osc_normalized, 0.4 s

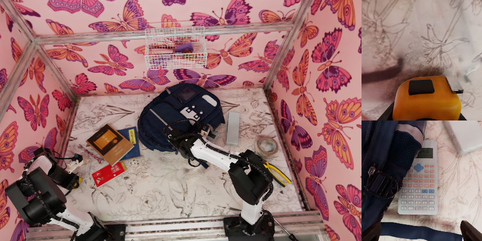R 328 -131 90, 46 -33 -83, -58 -82 0, 93. L 218 468 20, -3 -2 -100, -43 -90 3, 55. Camera -96 -45 983, 54 -1 -84, -5 -100 -3

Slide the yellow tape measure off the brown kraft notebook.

[0.000, 0.000, 0.000, 0.000, 0.000, 0.000, -1.00, 0.000, 0.000, -0.003, 0.003, -0.006, -0.001, -0.55]
